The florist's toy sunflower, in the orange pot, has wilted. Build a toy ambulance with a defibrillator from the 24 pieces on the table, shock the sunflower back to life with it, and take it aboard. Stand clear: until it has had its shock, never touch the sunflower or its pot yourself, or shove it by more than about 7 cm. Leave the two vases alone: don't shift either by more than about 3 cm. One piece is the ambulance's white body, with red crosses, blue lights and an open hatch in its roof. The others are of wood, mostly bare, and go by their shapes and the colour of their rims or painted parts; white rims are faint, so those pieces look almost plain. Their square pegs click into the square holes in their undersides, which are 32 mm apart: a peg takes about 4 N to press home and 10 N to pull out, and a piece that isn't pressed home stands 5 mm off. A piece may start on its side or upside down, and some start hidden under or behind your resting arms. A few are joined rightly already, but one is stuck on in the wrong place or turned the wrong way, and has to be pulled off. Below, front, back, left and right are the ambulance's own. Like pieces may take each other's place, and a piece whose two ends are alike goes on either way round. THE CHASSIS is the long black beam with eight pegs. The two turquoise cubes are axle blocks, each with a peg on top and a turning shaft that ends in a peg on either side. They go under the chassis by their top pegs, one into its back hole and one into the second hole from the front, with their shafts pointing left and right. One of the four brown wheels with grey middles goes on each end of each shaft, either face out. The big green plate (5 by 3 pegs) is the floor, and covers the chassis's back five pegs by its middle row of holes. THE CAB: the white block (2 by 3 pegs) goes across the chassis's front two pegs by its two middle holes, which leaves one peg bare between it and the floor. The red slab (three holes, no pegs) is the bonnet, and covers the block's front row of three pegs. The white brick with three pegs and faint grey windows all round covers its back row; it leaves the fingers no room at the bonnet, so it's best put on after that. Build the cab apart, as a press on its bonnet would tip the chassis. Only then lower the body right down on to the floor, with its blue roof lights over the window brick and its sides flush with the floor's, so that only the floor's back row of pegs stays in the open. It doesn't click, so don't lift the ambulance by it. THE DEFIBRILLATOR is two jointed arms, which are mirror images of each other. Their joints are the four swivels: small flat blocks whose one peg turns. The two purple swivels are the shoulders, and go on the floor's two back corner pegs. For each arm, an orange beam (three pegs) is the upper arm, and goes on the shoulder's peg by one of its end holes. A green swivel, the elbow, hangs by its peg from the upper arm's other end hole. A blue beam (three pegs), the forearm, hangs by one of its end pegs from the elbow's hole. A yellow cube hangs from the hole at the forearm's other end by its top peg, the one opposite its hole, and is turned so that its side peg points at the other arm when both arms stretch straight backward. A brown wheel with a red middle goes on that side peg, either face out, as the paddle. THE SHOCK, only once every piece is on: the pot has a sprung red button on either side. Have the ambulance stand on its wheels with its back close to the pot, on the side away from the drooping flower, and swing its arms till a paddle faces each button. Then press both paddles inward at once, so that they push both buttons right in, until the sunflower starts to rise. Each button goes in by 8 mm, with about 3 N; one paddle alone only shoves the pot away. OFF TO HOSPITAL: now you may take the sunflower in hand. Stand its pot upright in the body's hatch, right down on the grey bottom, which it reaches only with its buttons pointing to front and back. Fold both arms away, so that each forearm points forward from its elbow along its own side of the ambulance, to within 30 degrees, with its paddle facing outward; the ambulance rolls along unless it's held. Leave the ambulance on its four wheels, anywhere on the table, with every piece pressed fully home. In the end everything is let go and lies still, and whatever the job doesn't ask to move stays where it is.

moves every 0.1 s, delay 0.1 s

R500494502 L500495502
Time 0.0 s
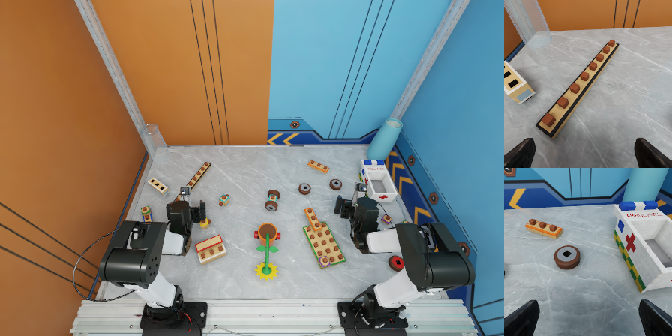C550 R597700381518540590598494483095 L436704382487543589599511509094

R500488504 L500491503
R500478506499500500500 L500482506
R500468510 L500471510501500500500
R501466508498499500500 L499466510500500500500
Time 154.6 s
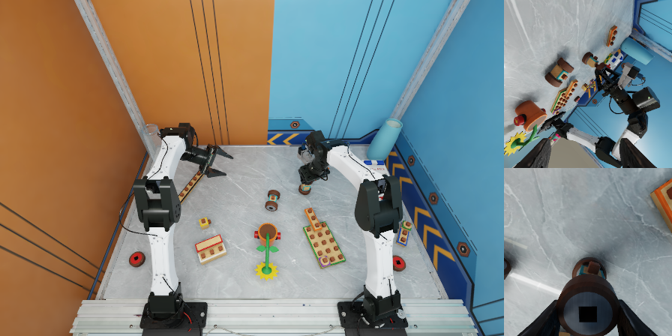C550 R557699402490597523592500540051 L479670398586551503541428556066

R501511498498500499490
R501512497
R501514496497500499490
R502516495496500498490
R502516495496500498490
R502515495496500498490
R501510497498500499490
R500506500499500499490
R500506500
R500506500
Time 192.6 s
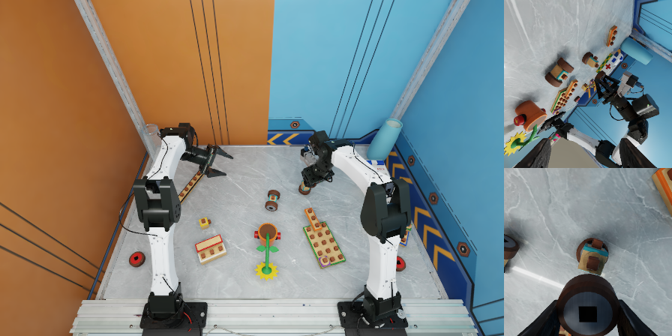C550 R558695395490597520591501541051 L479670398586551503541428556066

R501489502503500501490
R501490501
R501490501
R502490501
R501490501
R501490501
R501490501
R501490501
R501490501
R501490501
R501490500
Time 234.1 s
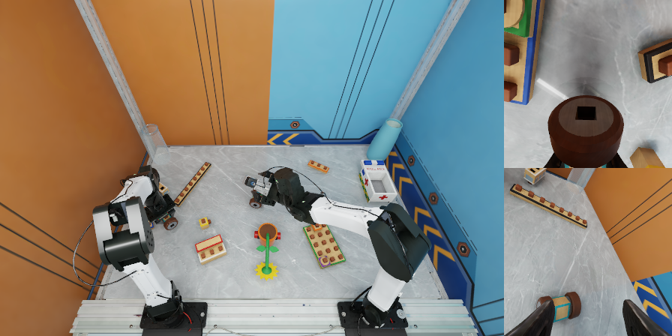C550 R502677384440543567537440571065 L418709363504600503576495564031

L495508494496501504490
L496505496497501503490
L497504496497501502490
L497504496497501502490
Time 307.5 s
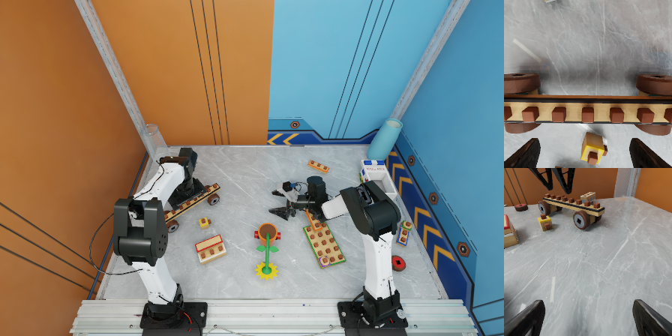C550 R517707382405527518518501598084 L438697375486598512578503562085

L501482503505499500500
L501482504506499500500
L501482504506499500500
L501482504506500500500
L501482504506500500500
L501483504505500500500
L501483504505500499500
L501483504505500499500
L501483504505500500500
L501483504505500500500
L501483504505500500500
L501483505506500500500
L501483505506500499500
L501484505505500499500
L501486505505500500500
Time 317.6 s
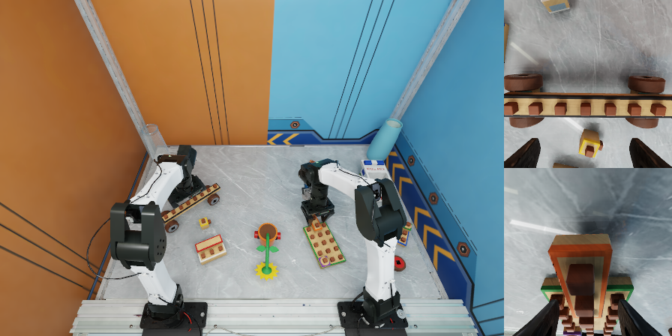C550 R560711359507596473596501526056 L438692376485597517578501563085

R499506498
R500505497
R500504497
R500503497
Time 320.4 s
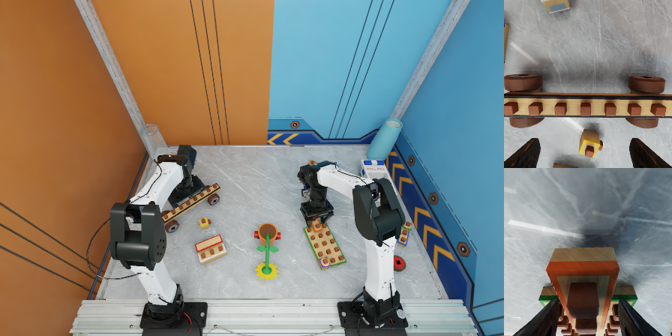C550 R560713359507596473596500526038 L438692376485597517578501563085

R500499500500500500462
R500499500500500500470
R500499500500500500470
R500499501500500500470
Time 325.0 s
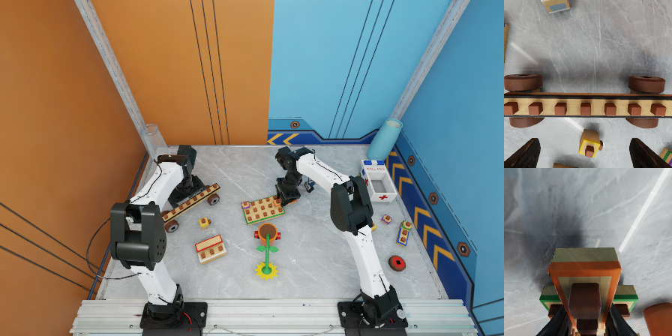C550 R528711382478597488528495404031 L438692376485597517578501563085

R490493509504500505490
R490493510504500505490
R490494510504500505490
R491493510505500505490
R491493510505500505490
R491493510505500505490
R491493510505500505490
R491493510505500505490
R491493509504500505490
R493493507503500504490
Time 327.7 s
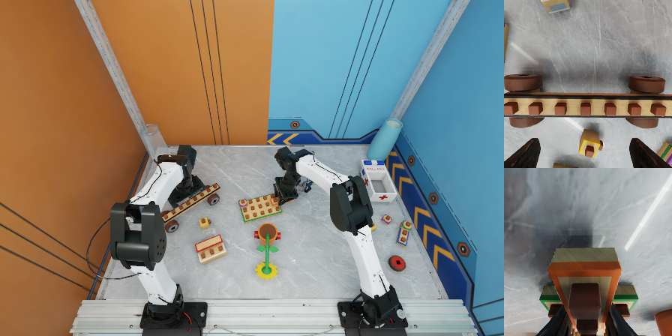C550 R525713385473596492528500404031 L438692376485597517578501563085

R505508499
R500500500500500500490
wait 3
L514501500498503499505
L527502501497506498505
L541503501495508497500
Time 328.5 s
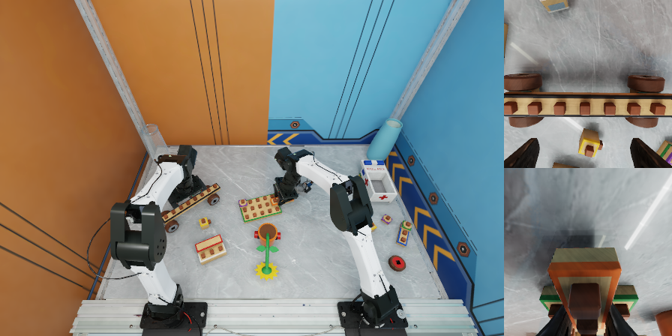C550 R525713385473596492528500404031 L439692376486598517579501562088

L547504502494508497500
L548504502494508496500
L534504500495505496500
L533504499494504496500
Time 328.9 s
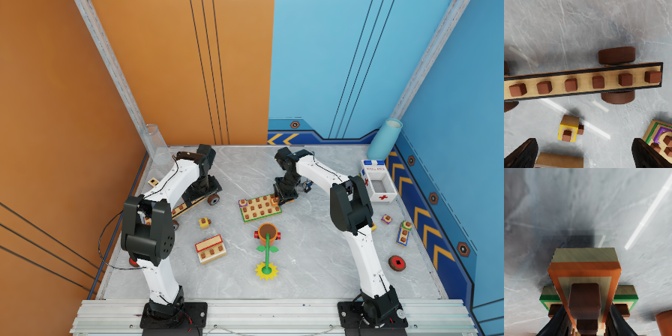C550 R525713385473596492528500404031 L455693377489598514586502551089

L537504499494505496500
L544504501493506496500
L538504499494506497500
L537504498493505497500
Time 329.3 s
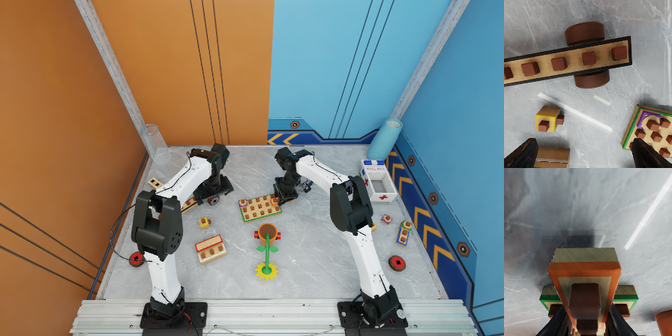C550 R525713385473596492528500404031 L467694377492599512590502544089

L538505496492505497500
L544505498492506496500
L536506496493505497500
L537505494492506497500
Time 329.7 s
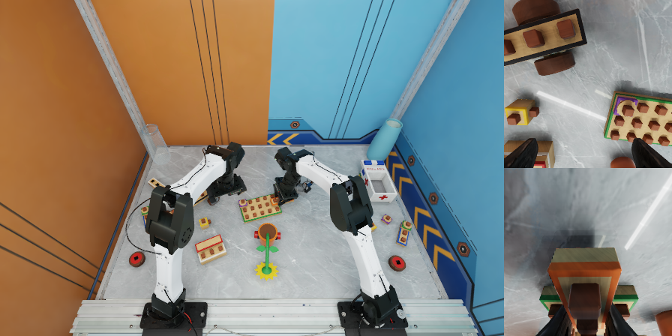C550 R525713385473596492528500404031 L477695378495599509592501539089

L536505495492505497500
L538505497492506497500
L534506495492505498500
L527511492492504498500
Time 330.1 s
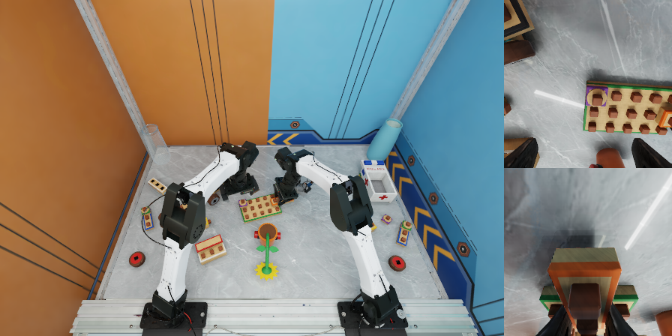C550 R525713385473596492528500404031 L490696379498600505595500531089

L519514492493502499500
L513515493494501499500
L512514496495501499500
L512512497496501499500
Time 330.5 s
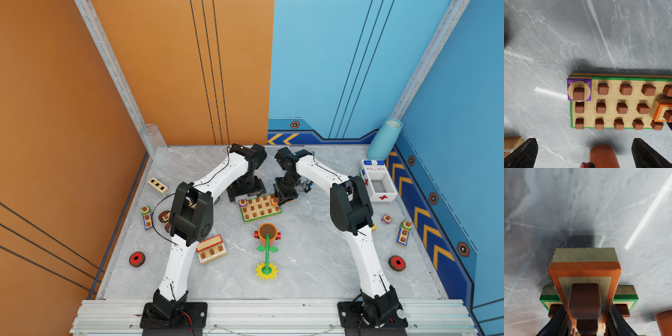C550 R525713385473596492528500404031 L494699378498600501596501528089

L512510498497501498500
L510511499497500498500
L508512499497500498500
L506514499497500499500
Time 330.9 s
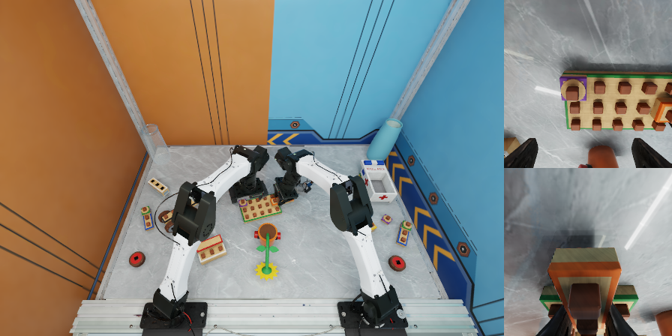C550 R525713385473596492528500404031 L496700377499600500596501527089

L505513498
L504512497497500500500
L503511495496500500500
L502511495496499500500
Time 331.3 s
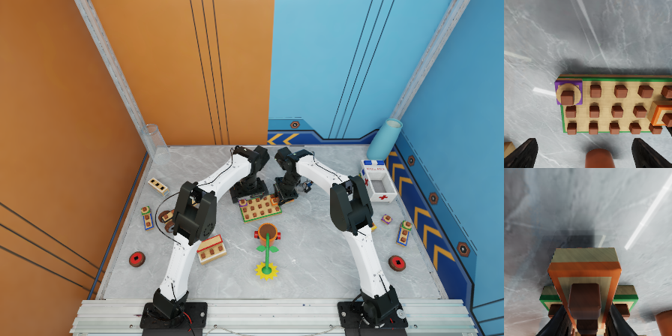C550 R525713385473596492528500404031 L497701378500600502596500527089

L502511494496499500500
L502511494496500500500
L502511494496500500500
L502509494496500500500
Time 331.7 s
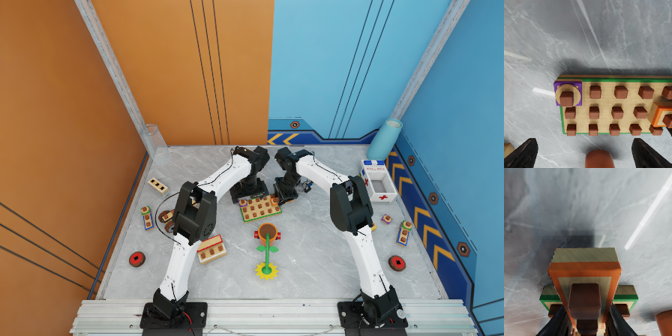C550 R525713385473596492528500404031 L497702378500600502596500527089

L502509494496500500500
L502508494496500500500
L502509494496500500500
L502508494496500500500
L502508494496500500500
L502508494496500500500
L502509494496500500500
L502509494496500500500
L501508494496499501500
L501508495496499501500
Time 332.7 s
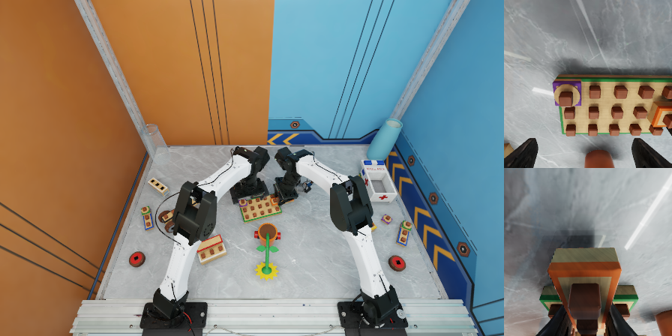C550 R525713385473596492528500404031 L497702378500600501596500527089

L501508495496499501500
L502507496497500500500
L502506497
L502505497
L501505497
L501505496
L501505496
L501505496
L503507496497500500500
L506509496497500500500
L508511497497500500500
L507511497497500499500
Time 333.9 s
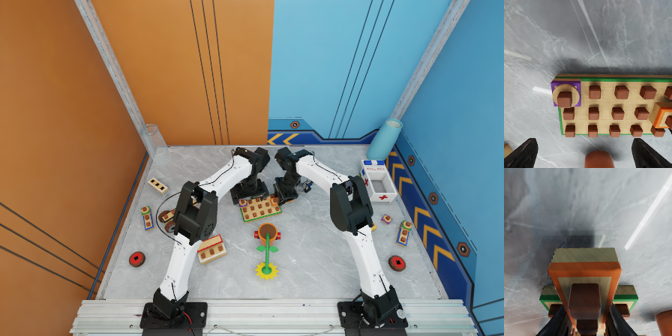C550 R525713385473596492528500404031 L497703378500600500596500526089

L508510499
L508508500
L507508499
L506506499
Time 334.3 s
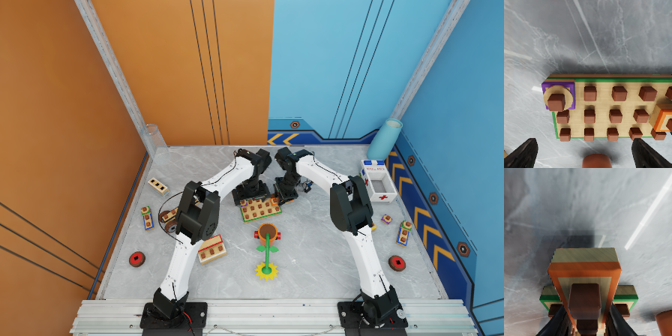C550 R525713385473596492528500404031 L499705378500600500597500526089

L505504499
L504503500
L503504500
L503503500
L503503500
L503503500
L503503500
L503503500
L503503500
L503503500
L503503500
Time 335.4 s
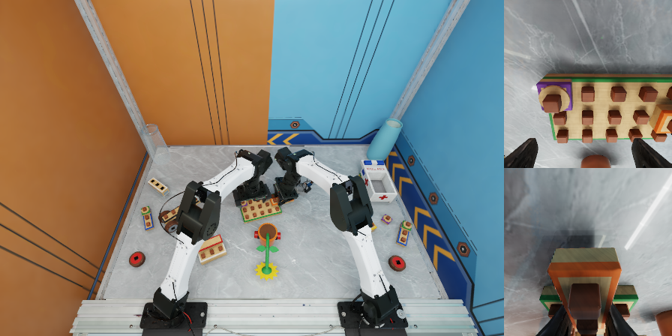C550 R525713385473596492528500404031 L499706377500600499597500526089

L503501500
L502499500
L502498501
L501498501
hold
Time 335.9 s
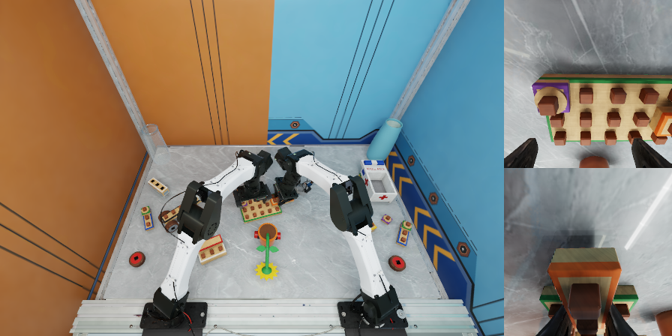C550 R525713385473596492528500404031 L500707378501600498596500527089

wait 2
L500505499
L500510499
L500510499
L499513497
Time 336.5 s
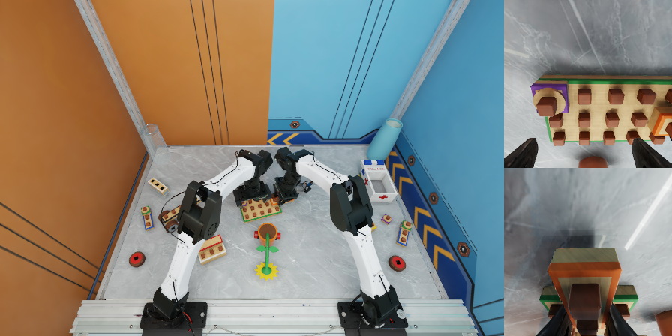C550 R525713385473596492528500404031 L500707378501600499596499527089

L498514496
L498516496
L498514496
L499514497
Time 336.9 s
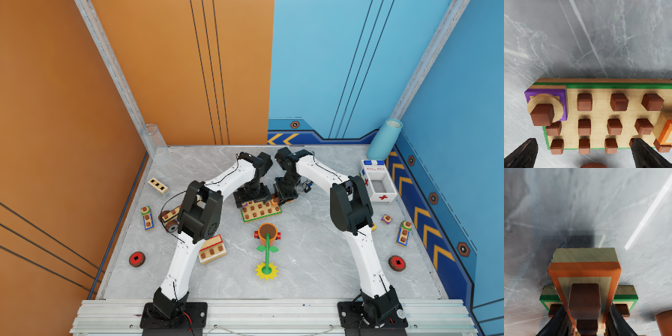C550 R525713385473596492528500404031 L500710378501600499596499527089

L499514497
L499513496
L499510496
L498508496
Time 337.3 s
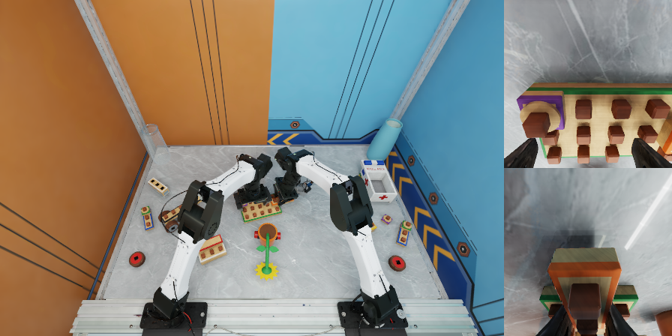C550 R525713385473596492528500404031 L500712378501600499596499527089

L498507496
L498507495
L497507495
L497507495
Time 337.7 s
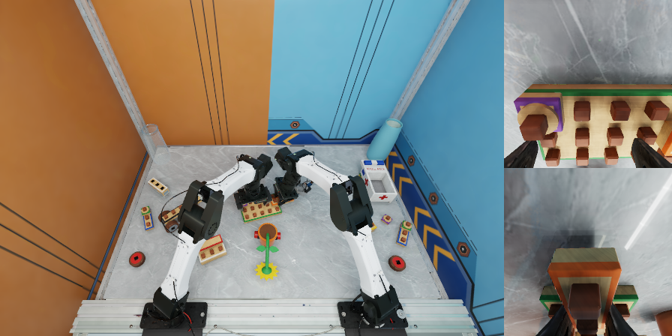C550 R525713385473596492528500404031 L500712378502600499596499527089

L497507495
L497506495
L497506495
L498505496
L498504496
L498504496
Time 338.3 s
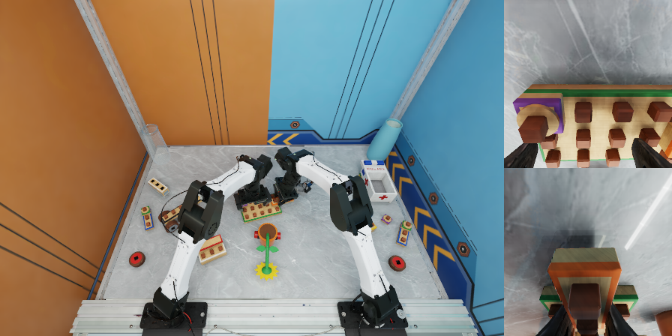C550 R525713385473596492528500404031 L500713378501600499596499527089

L498504496
L499504497
L499503497
L499503498
L499503498
L499502498
L499502498
L499502498
L499503498
L499502498
L499502498
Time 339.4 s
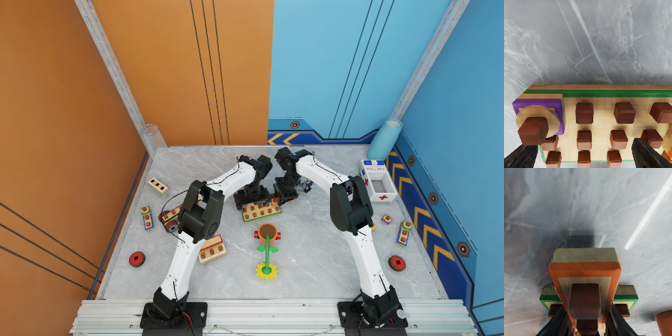C550 R525713385473596492528500404031 L500713378501600499596499527089

L500502498
L500502499
L500502499
L500501499
L499501499499500501460
L500501499499500501460
L500501499499500500460
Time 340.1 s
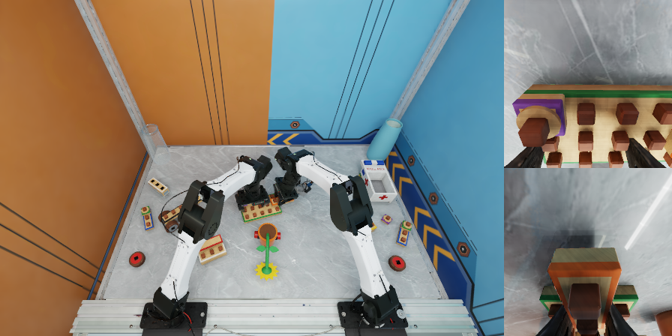C550 R525713385473596492528500404031 L500713377501600499596500527077

L500501499499500500460
L500501499499500500460
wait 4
R500500501 L494508494497500503490
R501500501 L488516489494500506490
R500497502501500501490 L482524483491501509490
R498495502 L476531478489501512490
R496490503502499503490 L471536473486501514490
R494484505503499505490 L466542468484501517490
R492479507504499507490 L467542467484501517490
R489474507505499508490 L468541467484501516490
R487468508506499510490 L468540469485501516490
R485463510507499511490 L468540469485501516490
R484459510508498512490 L468540469485501516490
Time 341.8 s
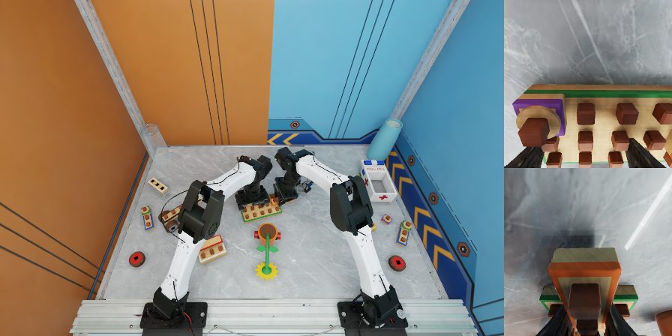C550 R525713385473596492528500404031 L500713377501600499596500527077

R483455511508498514490 L469540468485501516490
R482451511509498515490 L469540469484501516490
R480447512510498516490 L469540469484501516490
R480447512510498515490 L468540469484501516490
